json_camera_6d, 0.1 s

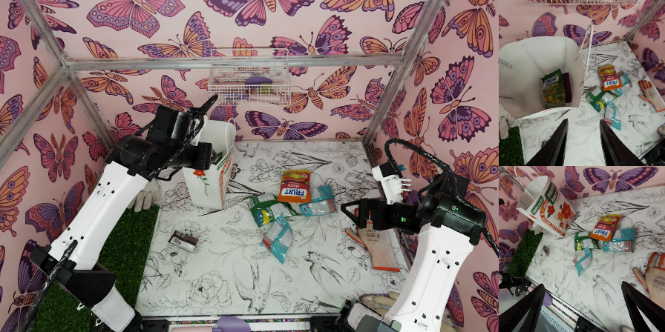R 270 101 667, -53 -7 85, 85 1 53, 94. L -116 -30 735, 38 -3 92, 91 16 -37, 40. Camera 898, 0 -63 -78
{"right": {"position": [0.270, 0.101, 0.667], "rotation": [0.046, -0.998, -0.048, 0.849, 0.014, 0.528], "gripper": 0.094}, "left": {"position": [-0.116, -0.030, 0.735], "rotation": [0.136, -0.987, -0.084, 0.914, 0.157, -0.373], "gripper": 0.040}}

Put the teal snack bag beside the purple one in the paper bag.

{"right": {"position": [0.269, 0.101, 0.667], "rotation": [0.045, -0.998, -0.049, 0.848, 0.013, 0.529], "gripper": 0.094}, "left": {"position": [-0.101, 0.000, 0.735], "rotation": [0.112, -0.985, -0.129, 0.921, 0.152, -0.360], "gripper": 0.040}}
